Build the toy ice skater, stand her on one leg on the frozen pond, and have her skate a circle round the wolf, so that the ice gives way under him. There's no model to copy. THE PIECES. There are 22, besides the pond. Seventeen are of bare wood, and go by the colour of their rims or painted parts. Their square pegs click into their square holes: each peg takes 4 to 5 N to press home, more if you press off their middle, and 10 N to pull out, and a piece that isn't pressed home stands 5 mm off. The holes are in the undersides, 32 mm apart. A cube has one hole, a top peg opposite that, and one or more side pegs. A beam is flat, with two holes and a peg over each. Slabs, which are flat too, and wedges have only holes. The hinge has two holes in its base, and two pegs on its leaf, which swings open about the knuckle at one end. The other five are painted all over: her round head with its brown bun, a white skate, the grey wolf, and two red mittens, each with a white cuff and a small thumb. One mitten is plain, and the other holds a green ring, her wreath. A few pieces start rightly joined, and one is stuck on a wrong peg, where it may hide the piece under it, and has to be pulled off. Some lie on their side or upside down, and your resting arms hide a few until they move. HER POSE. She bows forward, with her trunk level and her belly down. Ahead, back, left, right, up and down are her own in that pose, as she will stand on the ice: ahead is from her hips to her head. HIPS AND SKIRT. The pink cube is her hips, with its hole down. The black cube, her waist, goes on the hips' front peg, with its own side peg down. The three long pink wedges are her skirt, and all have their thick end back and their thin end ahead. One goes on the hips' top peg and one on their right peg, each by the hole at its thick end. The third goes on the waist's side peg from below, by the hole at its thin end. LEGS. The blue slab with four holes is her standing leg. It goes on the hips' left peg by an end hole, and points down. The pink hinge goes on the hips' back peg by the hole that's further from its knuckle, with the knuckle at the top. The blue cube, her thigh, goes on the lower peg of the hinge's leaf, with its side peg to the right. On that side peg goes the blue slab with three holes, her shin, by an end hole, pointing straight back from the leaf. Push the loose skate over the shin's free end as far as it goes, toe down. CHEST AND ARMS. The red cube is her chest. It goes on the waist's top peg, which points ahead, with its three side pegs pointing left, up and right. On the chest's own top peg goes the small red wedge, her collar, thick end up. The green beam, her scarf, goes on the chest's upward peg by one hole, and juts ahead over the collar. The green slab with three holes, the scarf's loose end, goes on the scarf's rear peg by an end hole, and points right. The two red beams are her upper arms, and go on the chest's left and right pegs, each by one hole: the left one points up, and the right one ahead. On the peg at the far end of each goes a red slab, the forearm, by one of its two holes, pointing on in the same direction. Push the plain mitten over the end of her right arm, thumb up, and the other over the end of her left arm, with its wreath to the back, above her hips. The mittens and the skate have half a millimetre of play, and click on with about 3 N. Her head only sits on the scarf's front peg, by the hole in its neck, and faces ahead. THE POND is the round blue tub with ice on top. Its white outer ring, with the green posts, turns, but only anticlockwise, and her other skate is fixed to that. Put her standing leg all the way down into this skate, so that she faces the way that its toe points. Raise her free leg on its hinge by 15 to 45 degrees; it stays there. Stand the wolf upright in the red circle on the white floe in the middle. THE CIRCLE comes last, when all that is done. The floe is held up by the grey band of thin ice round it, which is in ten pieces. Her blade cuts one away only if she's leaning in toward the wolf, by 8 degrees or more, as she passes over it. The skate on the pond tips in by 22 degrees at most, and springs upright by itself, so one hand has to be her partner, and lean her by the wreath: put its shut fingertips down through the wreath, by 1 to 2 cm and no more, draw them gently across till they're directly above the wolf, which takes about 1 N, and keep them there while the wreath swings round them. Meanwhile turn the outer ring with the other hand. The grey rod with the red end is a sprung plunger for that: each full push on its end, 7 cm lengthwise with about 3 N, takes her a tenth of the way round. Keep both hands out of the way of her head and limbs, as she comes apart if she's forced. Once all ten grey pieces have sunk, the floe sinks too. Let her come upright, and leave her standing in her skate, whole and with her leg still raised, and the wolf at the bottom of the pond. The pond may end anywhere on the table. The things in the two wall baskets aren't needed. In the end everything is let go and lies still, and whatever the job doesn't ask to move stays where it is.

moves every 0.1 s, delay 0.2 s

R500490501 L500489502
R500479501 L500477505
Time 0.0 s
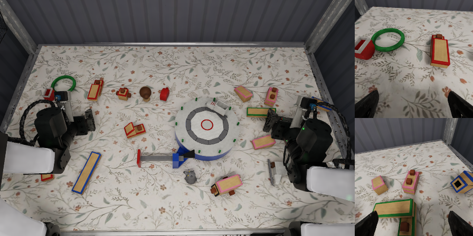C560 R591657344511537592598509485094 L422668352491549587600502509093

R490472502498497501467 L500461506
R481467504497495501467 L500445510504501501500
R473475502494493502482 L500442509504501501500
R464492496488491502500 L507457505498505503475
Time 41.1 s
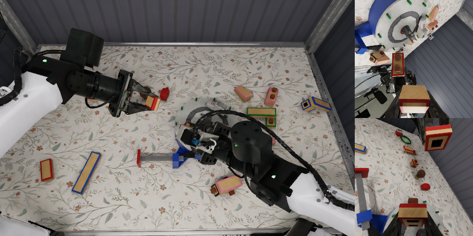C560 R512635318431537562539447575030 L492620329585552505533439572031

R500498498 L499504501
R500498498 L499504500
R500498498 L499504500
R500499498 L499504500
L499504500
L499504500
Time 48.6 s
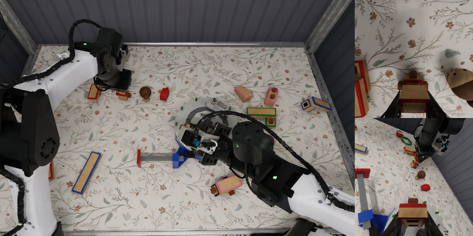C560 R512634318430537561538447575031 L459663373508594534597500477031

hold
hold
hold
hold
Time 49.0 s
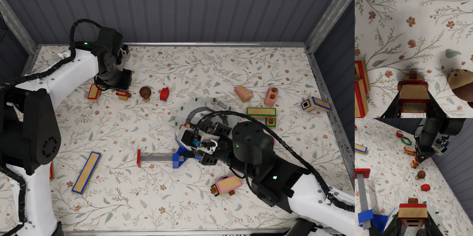C560 R512634318430537561538447575031 L459663374508594534597500477031

hold
hold
hold
hold
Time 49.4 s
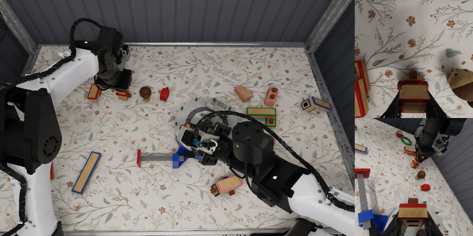C560 R512634318430537561538447575031 L459663374508594533597500477031

L500501500
L500503500500499499490
L501504501
L501506501
L501505501
L501505501
L501505500
L501505500
L501505500
L501504500
L501503500
L501503500
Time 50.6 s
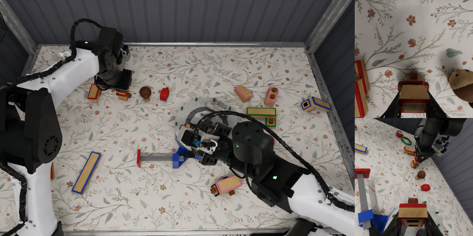C560 R512634318430537561538447575031 L459664374508594532597500477031

L501503500
L501503500
L501503500
L501503500
L501503500
L501503499
L501503499
L501503498
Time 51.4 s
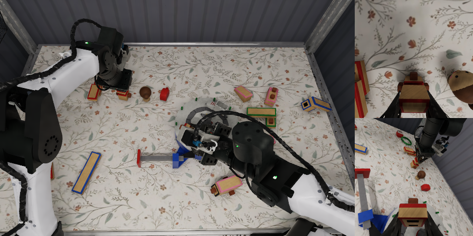C560 R512634318430537561538447575031 L459664374508594533598500478031

L500503498
L500503498
L501503498
L500502498
L500502498
L500502498
L500502498
L500502498
L500502498
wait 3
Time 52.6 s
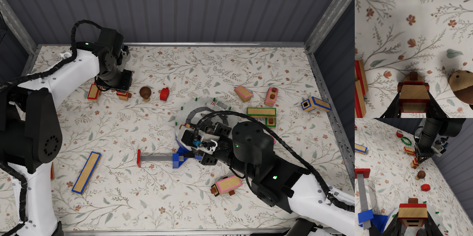C560 R512634318430537561538447575031 L459665374508594533598499478031

hold
L500504498498500500490
L500508497497501500490
L499515491494501501490
L498523486491501501490
L496530480488501502490
L495536475485501503490
L495536475485501503490
L495536475485501503490
L495537475485501503490
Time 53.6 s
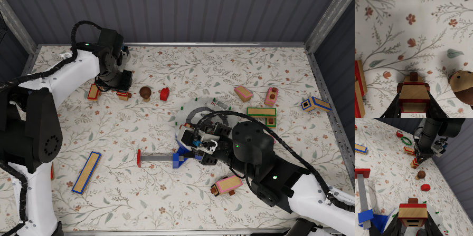C560 R512634318430537561538447575031 L459665374508594532598499478031

L495538475486501503490
L495538475485501503490
L495539475485501503490
L497526483490501502490
L499515492495501501490
L501507497498501500490
L502500502501501499490
L501500502
L502501502
L502501501
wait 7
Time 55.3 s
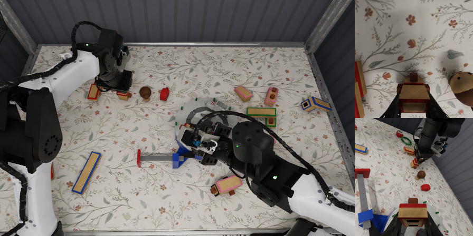C560 R512634318430537561538447575031 L459665374509594533598499478031

hold
L501502499
L501502499
L500511492495500501490
L499517487491501502490
L498523483488501503490
L497526480486500504490
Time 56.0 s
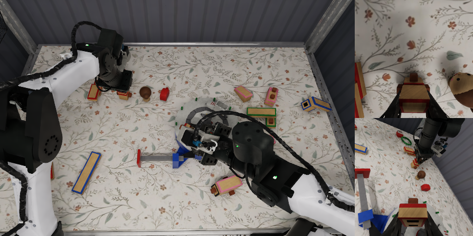C560 R512634318430537561538447575031 L459666374509594533598498478031

L497525480487500504490
L496528478486500504490
L494531476485500504490
L494533474484500505490
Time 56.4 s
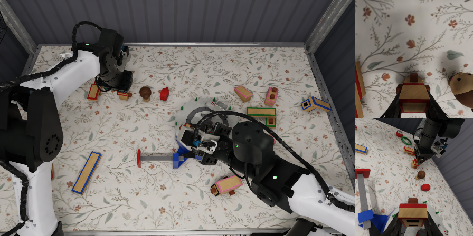C560 R512634318430537561538447575031 L459666374509594532598498478031

L493536472483500505490
L493538470482500505490
L492540468481500505490
L492542467480500506490
L492541467480500506490
L492541467480500505490
L492541467480500505490
L492541467481500505490
L492541467481500505490
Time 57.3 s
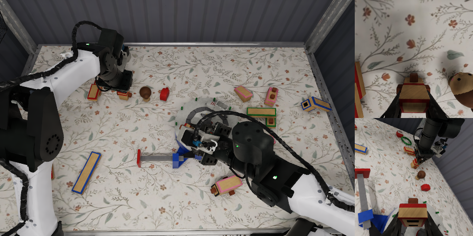C560 R512634318430537561538447575031 L459666374509594532598498478031

L492541467481500505490
L492541467480500505490
L492541467480500505490
L493541467480500505490
L493541467481500505490
L492544460479500507490
L490547452478500509490
L490547450479501510490
L491547451481501511490
L490548452479500510490
L490549452478500510490
L490549452477500510490
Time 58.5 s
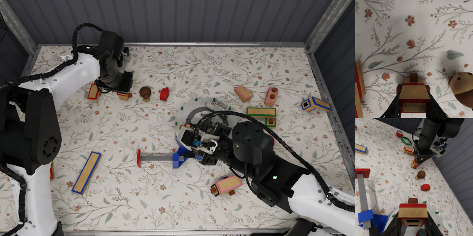C560 R512634318430537561538447575031 L459666374508593536597500478031

L490550453476500509490
L490551453476500509490
L490551453476500509490
L493536469482500506490
